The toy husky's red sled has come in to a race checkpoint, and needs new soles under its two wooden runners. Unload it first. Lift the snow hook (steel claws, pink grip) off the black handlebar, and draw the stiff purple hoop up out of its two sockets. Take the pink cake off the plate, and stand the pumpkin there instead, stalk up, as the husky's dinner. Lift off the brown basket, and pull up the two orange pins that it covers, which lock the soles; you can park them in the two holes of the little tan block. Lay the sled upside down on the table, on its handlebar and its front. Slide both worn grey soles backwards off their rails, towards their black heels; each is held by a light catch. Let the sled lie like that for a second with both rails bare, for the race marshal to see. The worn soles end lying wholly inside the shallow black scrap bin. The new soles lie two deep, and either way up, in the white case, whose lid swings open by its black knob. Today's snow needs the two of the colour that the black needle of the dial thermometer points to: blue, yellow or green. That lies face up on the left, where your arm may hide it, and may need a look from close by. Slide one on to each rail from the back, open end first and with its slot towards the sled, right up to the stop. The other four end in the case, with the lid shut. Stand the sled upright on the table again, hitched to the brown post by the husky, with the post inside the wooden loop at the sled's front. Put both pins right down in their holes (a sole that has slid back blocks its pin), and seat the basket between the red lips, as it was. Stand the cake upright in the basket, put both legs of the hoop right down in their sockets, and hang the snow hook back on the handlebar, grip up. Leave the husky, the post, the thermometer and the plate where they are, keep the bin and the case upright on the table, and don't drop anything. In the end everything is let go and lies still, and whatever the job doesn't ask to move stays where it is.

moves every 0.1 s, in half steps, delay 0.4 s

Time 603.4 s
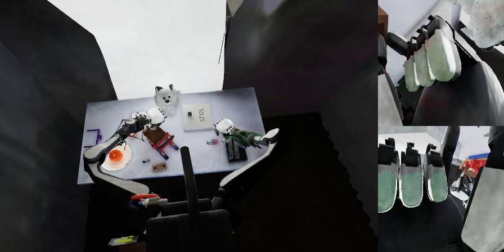C562 R538808390449582473548500412040 L441798405503600504570495571002

R518500506499500493500
R518500506499500493500
R519500505501500492500
R519500505502500493500
R518500506501500494500
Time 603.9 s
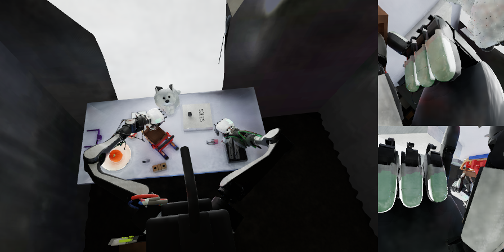C562 R539808391450582473547500412040 L441798405503600504570495571002

R519500508499502493500
R521502507499500493500
R519502505499500493500
R519500505502500493500
R519500508502502493500
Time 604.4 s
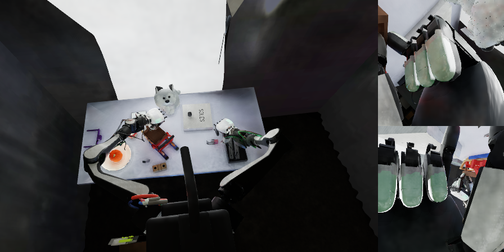C562 R538808391450582473547500412040 L441798405503600504570495571002

R518500506501502494500
R519502505499500493500
R519500505501500492500
R521500507501500492500
R518500506499500493500
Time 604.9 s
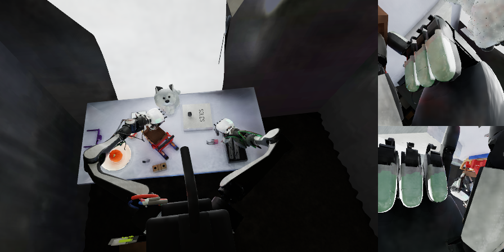C562 R538808391450582473547500412040 L441798405503600504570495571002

R518500506499500493500
R519502505501500494500
R518500506501502494500
R518500506502502493500
R519500505501500492500
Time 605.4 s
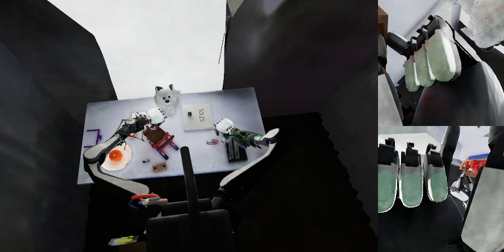C562 R538808390450582473548500412040 L441798405503600504570495571002

R519500505499500493500
R519500505499500493500
R519502508499500493500
R521502507499500493500
R519500505502500493500
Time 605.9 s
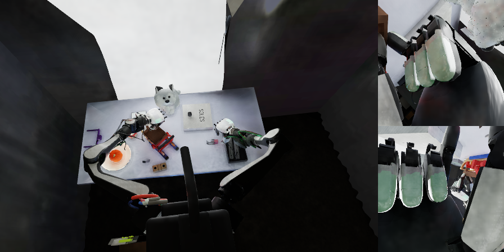C562 R539808391450582474547501412040 L441798405503600504570495571002

R519500508502502493500
R518500506501502494500
R519500505499500493500
R519500505499500493500
R519500505501500492500
